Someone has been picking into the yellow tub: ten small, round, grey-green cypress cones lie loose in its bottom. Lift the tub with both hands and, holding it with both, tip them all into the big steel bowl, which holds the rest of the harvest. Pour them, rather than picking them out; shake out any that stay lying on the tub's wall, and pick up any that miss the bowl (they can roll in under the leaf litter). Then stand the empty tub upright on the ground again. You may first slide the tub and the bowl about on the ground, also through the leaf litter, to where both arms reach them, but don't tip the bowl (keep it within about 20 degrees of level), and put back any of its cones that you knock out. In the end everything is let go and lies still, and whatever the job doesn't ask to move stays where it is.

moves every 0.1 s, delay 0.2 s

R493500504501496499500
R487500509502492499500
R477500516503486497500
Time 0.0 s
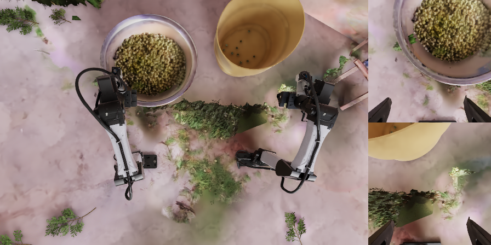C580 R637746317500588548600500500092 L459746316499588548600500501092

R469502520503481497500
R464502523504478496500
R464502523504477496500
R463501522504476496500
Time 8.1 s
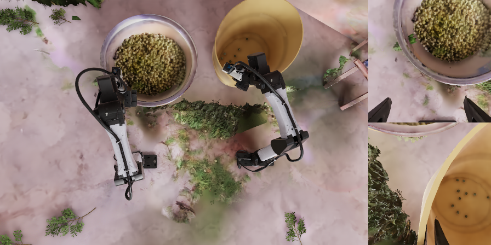C580 R580762342468588534539480590008 L459746316499588548600500501092

R488490451499502505493
R487490452499502505493
R487490453499503505493
R487490454499504505493
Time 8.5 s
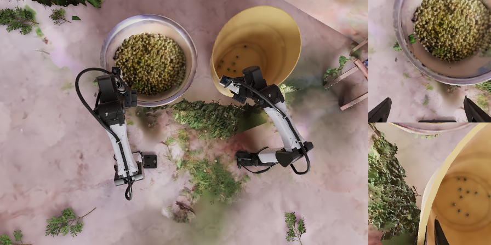C580 R577762326469589534539480590008 L459746316499588548600500501092

R487490455499504505493
R487490456499505505493
R486490457499505506493
R485490458499506506493
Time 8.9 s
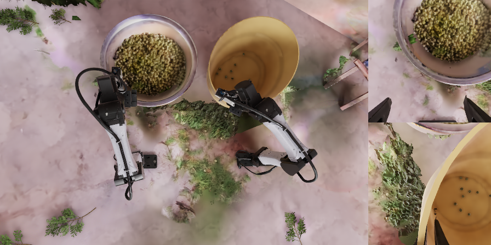C580 R572762313470589534540480589008 L459746316499588548600500501092

R485490458499507506493
R484490459499507505493
R483490461499508506493
R481490463499509506493
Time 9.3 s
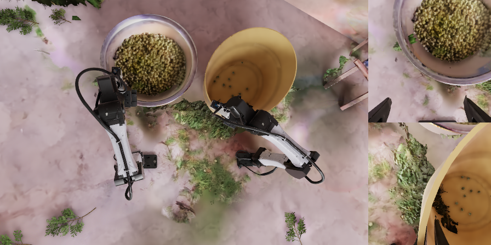C580 R566762300471589535542480588008 L459746316499588548600500501092

R479490465499509506493
R476490469499509506493
R480490479499508506493
R479490483499507506493
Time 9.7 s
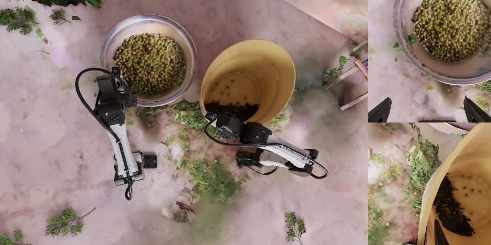C580 R561762288473589537548479585008 L459746316499588548600500501092

R477490482499504506493
R476489482498503506493
R476489483498502507493
R477489484498501507493
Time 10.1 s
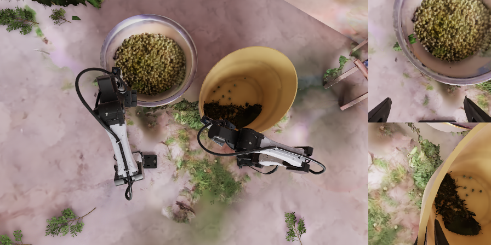C580 R557763284478589540555477580008 L459746316499588548600500501092

R478489485498500507493
R479489487498499507493
R480491488497499507493
R481493489497498508493
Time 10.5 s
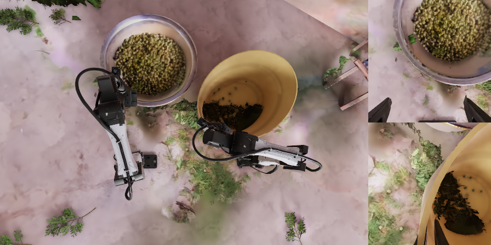C580 R554763282480589542558476578008 L459746316499588548600500501092

R481495489497497508493
R482499489497497507493
R482499489497497507493
R482498489497497507493
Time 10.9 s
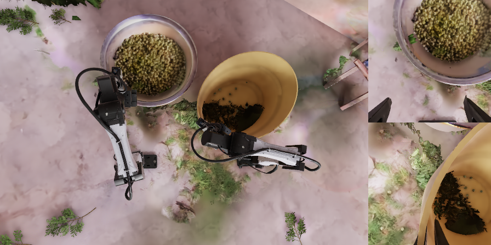C580 R553763282481588543559476577008 L459746316499588548600500501092

R483498490497498507493
R483498490496498507493
R483498490496498507493
R483498490496498507493
R483498490496498507493
R483498490496498507493
R483498490496498507493
R490498495496499507493 L502500500
R496497500496499507493 L504500500
R503497505496500507493 L505500501
R507497509497501507493 L506500501500501500500
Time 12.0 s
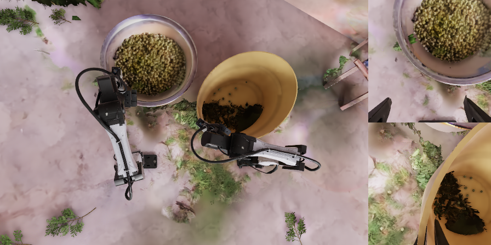C580 R553763281481588543559475577008 L459746316499588548600500501092

R504498505498499505540 L511500501500501499500
R502498502498499503540 L517500501499502499500
R501494501499499503540 L522500502499502499500
R501489504501500503540 L524500502499502498500
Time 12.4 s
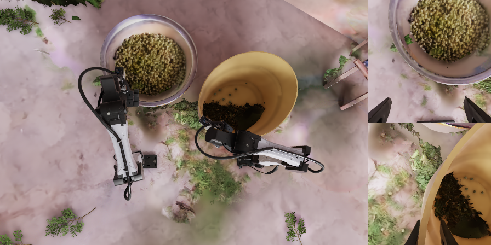C580 R555764283477589540560481577034 L462746316502588548600499498092

R501481504503501505536 L525500502499501498500
R502473503504501506517 L525499502499501498500
R505459503505503510500 L524499503499501499500
R507448504506505513500 L524499504499500499500
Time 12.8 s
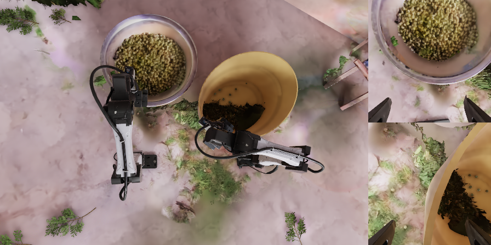C580 R555764281478590537560483578090 L472746316507588547600496493092

R516446509506509514500 L524497504499500499500
R523447514507513514500 L524496504500500499500
R530455522507516511500 L523494505501500499500
R533462528507519510500 L523494505501500498500
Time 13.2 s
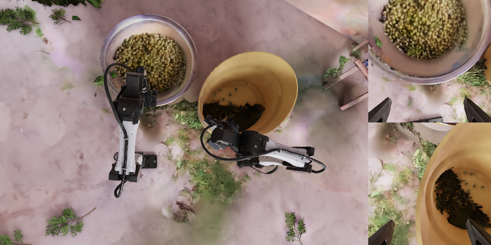C580 R559755281475589538564486575091 L481747317510589544599494488092

R536468531506520509500 L524493506502500498500
R537471531506519508500 L525494505502501498500
R538473530506518508500 L525493506502501499500
R538474529506517508500 L525493508502501498500
